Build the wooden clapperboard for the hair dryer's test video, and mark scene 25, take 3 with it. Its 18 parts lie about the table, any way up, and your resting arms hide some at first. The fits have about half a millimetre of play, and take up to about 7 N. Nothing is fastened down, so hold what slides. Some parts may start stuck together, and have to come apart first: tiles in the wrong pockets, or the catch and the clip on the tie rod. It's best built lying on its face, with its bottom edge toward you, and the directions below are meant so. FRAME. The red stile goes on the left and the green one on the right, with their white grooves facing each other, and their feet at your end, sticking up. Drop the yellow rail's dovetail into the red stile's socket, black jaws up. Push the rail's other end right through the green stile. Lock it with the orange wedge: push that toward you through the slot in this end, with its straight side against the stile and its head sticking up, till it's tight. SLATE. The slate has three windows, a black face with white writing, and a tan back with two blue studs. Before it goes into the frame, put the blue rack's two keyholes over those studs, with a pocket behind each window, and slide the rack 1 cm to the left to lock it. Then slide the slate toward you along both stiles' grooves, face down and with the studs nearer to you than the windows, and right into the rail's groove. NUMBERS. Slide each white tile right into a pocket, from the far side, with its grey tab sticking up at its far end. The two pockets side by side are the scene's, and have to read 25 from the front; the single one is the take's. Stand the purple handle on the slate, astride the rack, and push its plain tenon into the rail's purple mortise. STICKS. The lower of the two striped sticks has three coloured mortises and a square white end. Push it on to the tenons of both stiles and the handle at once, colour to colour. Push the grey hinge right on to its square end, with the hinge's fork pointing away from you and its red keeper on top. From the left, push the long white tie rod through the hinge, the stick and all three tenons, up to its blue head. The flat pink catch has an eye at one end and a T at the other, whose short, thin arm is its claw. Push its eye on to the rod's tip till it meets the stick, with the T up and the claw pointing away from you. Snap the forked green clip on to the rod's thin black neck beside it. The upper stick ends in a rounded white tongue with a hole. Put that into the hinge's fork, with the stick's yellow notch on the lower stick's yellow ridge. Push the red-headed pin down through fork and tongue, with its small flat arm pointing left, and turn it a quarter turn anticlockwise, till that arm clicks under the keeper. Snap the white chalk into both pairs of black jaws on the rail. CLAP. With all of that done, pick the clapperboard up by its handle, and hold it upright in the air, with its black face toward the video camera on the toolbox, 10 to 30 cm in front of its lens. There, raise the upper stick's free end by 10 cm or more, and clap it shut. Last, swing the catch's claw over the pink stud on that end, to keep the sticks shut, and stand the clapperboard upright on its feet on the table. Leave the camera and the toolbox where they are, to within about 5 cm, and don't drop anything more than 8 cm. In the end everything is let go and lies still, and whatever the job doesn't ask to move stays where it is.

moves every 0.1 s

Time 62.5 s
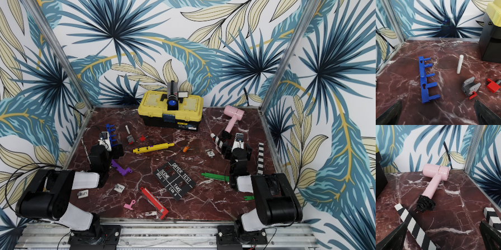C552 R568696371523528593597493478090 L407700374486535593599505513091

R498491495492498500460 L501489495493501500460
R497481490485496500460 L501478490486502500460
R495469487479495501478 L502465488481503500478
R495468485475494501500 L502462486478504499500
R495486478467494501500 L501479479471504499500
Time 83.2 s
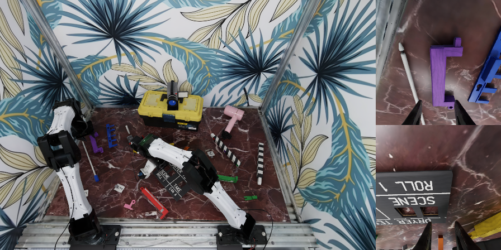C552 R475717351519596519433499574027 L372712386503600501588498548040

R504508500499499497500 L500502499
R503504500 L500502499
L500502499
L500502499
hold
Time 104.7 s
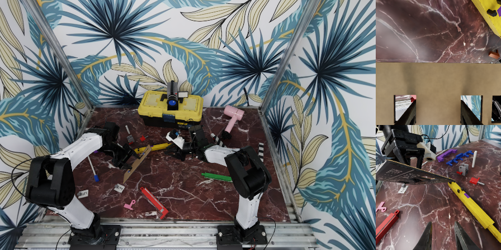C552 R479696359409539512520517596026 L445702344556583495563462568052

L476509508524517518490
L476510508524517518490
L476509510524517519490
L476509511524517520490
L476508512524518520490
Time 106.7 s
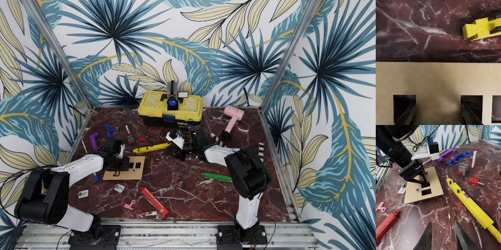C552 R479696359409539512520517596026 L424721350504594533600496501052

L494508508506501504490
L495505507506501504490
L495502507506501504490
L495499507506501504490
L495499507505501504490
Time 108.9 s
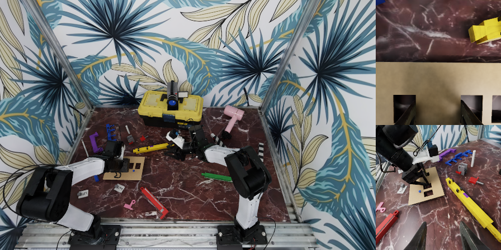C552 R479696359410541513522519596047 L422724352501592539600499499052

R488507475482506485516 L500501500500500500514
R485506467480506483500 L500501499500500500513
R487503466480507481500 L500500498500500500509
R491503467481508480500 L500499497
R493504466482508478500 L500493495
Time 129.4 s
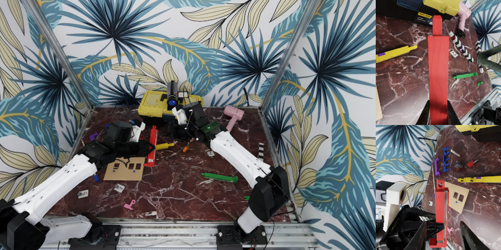C552 R479657357420554527559576527039 L468670347558567545581447475018

L499531492490497511490
L500530492490497510490
L500539490487496513490
L498544489486494514490
L498537491488495512490
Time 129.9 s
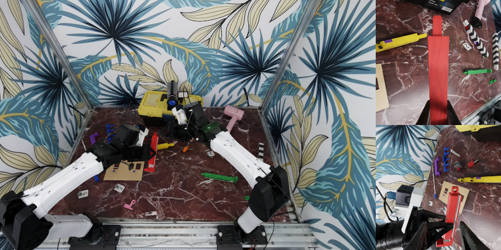C552 R479657357420554527559576527039 L468680345548579539588456482018

L497541489488494514490
L495545488487494517490
L497540488489495515490
L494545487488495517490
L493545487489494518490
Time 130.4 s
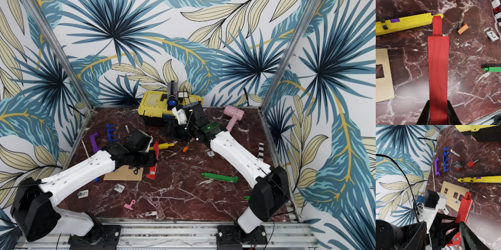C552 R479657357420554527559576527039 L468692342532589532595469490018

L494539488491495516490
L493543487490495518490
L491542487491495519490
L491538488492496518490
R500498501 L491536489493497516490
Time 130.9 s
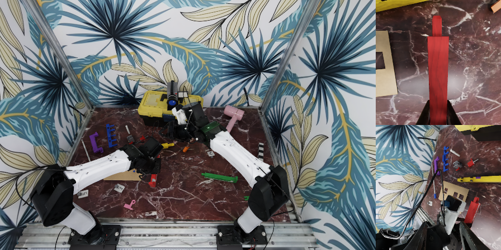C552 R479658357420554526560576527039 L467706338514596524599487495018

R500498501 L492530491495497513490
L493529492496497512490
L493528491496497511490
L494524492497498510490
L493521493497498508490
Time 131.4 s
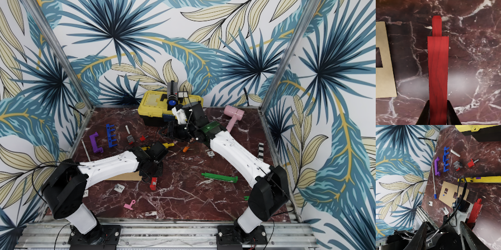C552 R479657357420554527560576527039 L467713337506597522600495496018

L493521494498498506490
L493521494497498506490
L493522493497498506490
L493522493497499506490
L493522492497499505490
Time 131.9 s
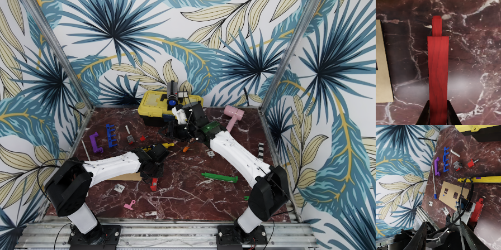C552 R479657357420554527560576527039 L467716337505597522600496497018

L493519492497499505490
L493516492497499505490
L493514492497499505490
L492513492497499505490
L492513491497499506490
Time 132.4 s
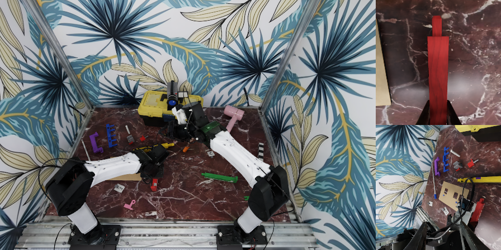C552 R479657357420554527560576527039 L467717337505597523600496497018

L492513491496499506490
L493511492497499505490
L494508494497499504490
L495503496498499503490
L498501498
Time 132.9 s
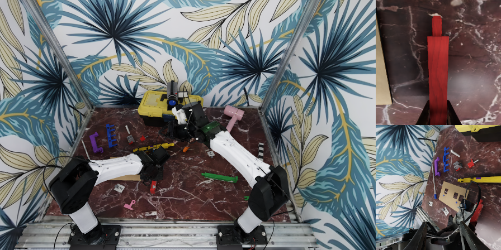C552 R479657357420554527560576527039 L465720336500598520600500498018

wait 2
L501499501
L501498501
L502498502
L502498502
L502498502
L502498502
L502498502
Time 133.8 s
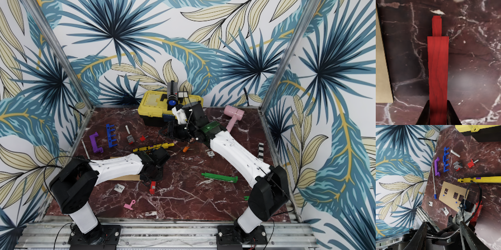C552 R479657357420554527560576527039 L465720335499598519600501498018

L501499501
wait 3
L501503500500501499490
L501506500500501498490
L502508500499501497490
L502511499499501497490
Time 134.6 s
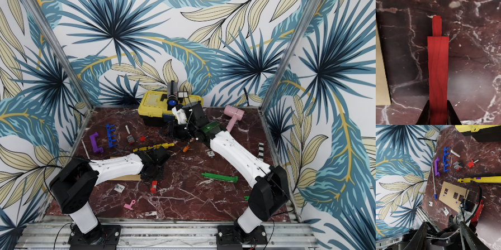C552 R479657357420554527560576527039 L466720336501598521600499498018

L500512497498501498490
L499510495498502499490
L499508496
L499506496
L498506495
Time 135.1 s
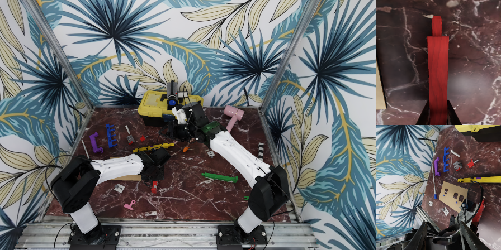C552 R479657357420554527560576527039 L467722336502598521600498498018

L498506495
L498505496
L500503498
hold
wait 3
R515500501502501497500 L500501500
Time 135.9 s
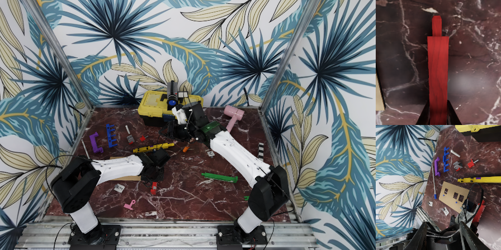C552 R479657357420554527560576527039 L466723335502598520600498497018

R530499502505502493500
R534499501505503492500 L500500500
R541497496507503491500
R544495492508502490500
R540499491506501490500
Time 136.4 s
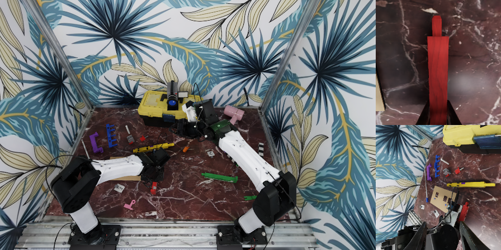C552 R492655360426557536566569529039 L466723335502598520600498496018

R542504491505501488500 L500500499500500500539
R544509489504501486500 L500500499500500500539
R539509488503500487500 L499499500500499501527
R527508488501499490500 L499496501
R514508487500498493500 L499495501
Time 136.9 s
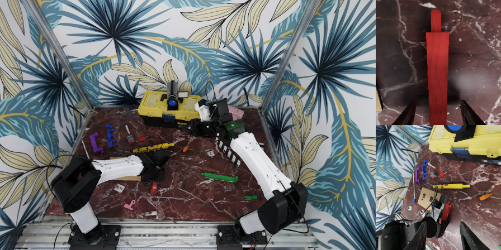C552 R505654360434562542575560530039 L466723335503598518600498496056

R507508489499498495500 L500487499
R505506490499499497500 L500480498
R504505491 L500468498
R504504491 L502458498503499499500
R503504491 L502458508503507500500
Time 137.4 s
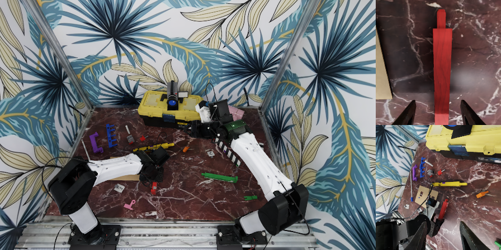C552 R506656359435564541576558530039 L465718334501599517600499496056

R502502493 L500465515501514502500
R501502496 L498477521499521505500
R499501499 L495485524497525506500
L494492524496528508500
L495493523496530507500
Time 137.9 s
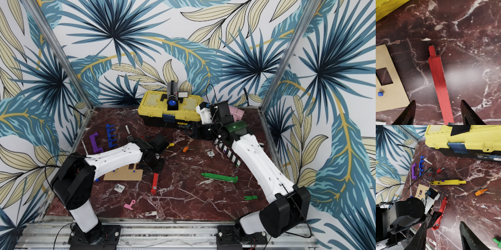C552 R507656358435565541576557530039 L465712343501599515596503472056

L496491524496531506500
L496490526496531505500
L495490527496531505500
L494490526496531505500
L494490525496532504500
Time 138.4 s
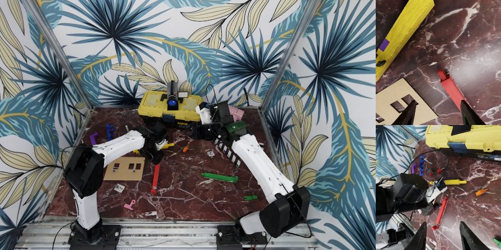C552 R506656358435565540576557530039 L463710355499599510581507441056

L493490526495532503500
L492491526495532503500
L492491526495532503500
L491491524495532502500
L491491524495532502500
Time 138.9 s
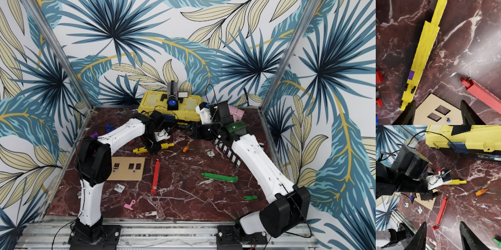C552 R506656358435565540576557530039 L460709369500600507555506417056

L490492524494531501500
L489493523494531501500
L493494513495523500500
L495502504495518500500
L498508499495514500500
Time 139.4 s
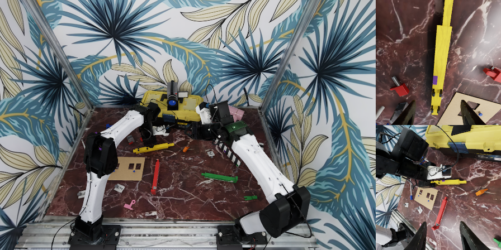C552 R506656358435565540576557530039 L457709378499600503529503404056

L500511501496511499500
L501508502498507499500
L501505502499504499500
L503503502
L503505502
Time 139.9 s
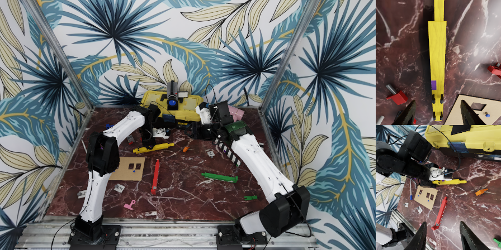C552 R506656358435565540576557530039 L456712378499600500522500402056

L503508501
L502511499
L502512498
L502510498
L502506499
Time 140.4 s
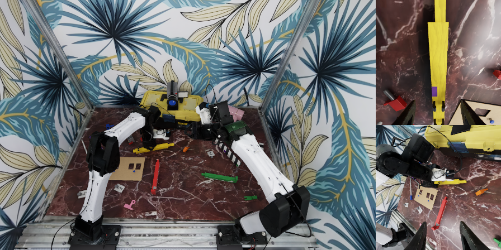C552 R506656358435565540576557530039 L456716378499600500522500402056

L502503499
L502502499
L502502498
L502502498
L502502498
L501501498
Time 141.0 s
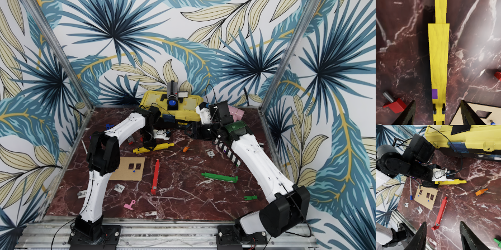C552 R506656358435565540576557530039 L456716378499600500521500402056

hold
hold
hold
hold
L500506500
L500512500
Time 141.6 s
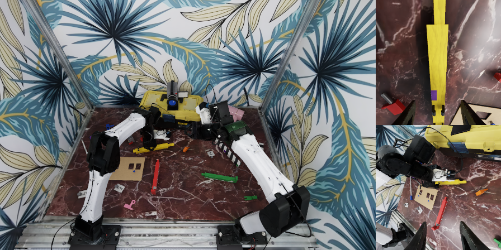C552 R506656358435565540576557530039 L457717378500600499521499402056

L500515500
L501510501
L501509502
L501508503501499499500
L501510502
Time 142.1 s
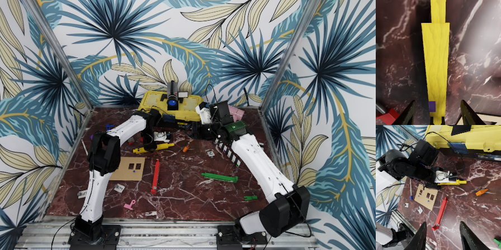C552 R506656358435565540576557530039 L457721378500600499521499402056

L501510501
L500511501
L500509501
L500505502
L500503502
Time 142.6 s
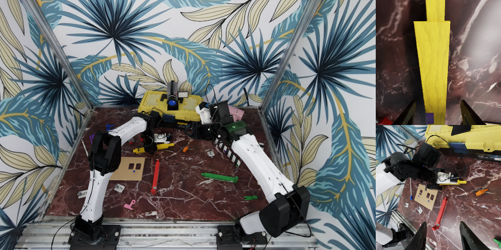C552 R506656358435565540576557530039 L457724377500600499521499402056

L500501502
hold
L500501501500499500460
L500501501500499500460
L499500501500500500471
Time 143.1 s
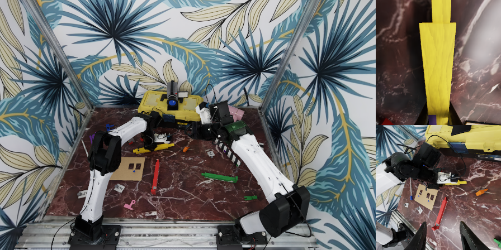C552 R506656358435565540576557530039 L457724377500600499521499402020

L500500501500500500490
L500500501500500500490
L500500501500500499490
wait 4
L501487499
L502473499500501500490
L512471494501508500490
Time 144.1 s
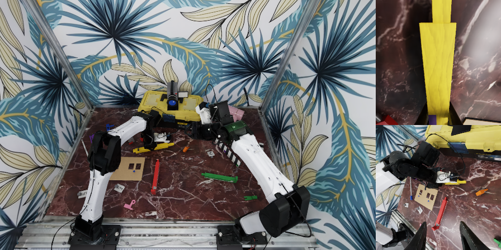C552 R506656358435565540576557530039 L457722378501600499522499402020

L521472488501516501490
L527480480501522501490
L533480477501526501490
L535480479503527500490
L532480480503527500490
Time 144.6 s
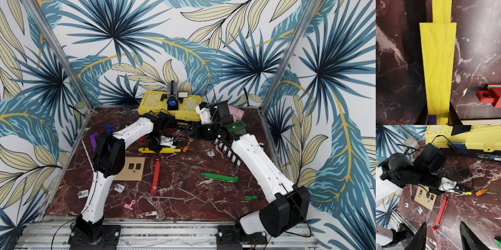C552 R506656358435565540576557530039 L467721372500600497497497400020

L531479482504527500490
L530479482504527500490
L531478482504527500490
L530478483504527500490
L522479489504520500490
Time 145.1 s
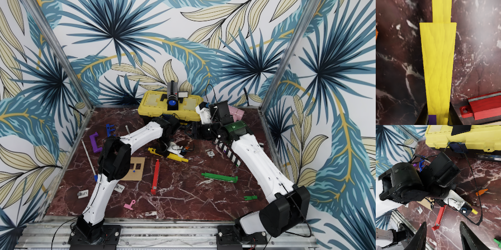C552 R506656358435565540576557530039 L479719365501600497467498406020

L518484490504518501490
L515490490503515501490
L514492490503515501490
L512493492503512501490
L509497495503509501490
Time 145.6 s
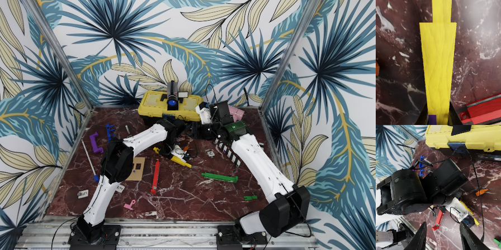C552 R506656358435565540576557530039 L484719361501600498453499412020

L505500498503506501490
L503502499503504501490
L502505498502504502490
L501508497502503502490
L501508497502503503490
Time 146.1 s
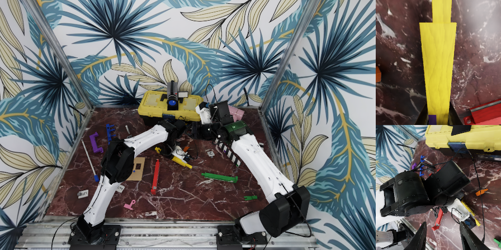C552 R506656358435565540576557530039 L485720362502600499451500413020

L500506497502503503490
L501502497502503502490
L501500497502503502490
L500499496501503502490
L500498496501503502490
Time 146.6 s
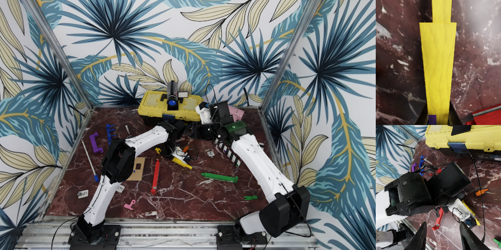C552 R506656358435565540576557530039 L485722362502600499450500413020

L500498496501503502490
L500498496501502502490
L500497497
L500497499
L499496501
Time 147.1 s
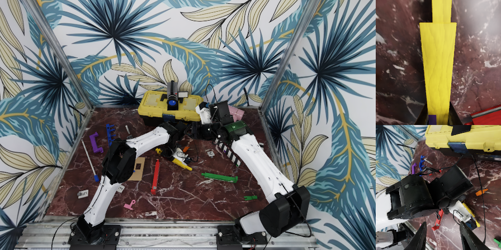C552 R506656358435565540576557530039 L485722361500600500448500414020

L499496501
L499496500
L499496500
L500501500
L500505499
L501506500
L502507501
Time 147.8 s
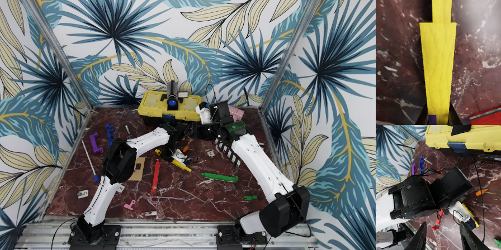C552 R506656358435565540576557530039 L484723360498600499448498414020

L503503503
L503503503
L503502502
L503502502
L503501502502500499517
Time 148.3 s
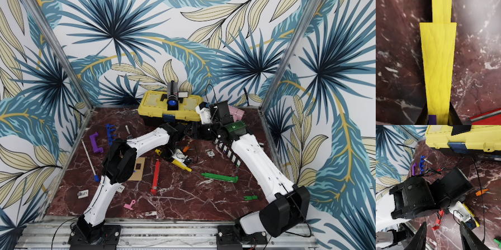C552 R506656358435565540576557530039 L485724360499600499448499414021

L503501502502500499517
L502499502501500499513
L502496502
L502489501
L502483500
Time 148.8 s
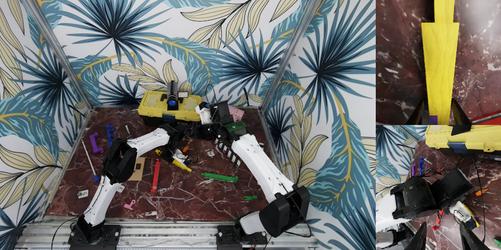C552 R506656358435565540576557530039 L485724360499600500448499414036

L502472501
L502463501
L494459500501496498500
L485459497501492498500
L471463495501486496500
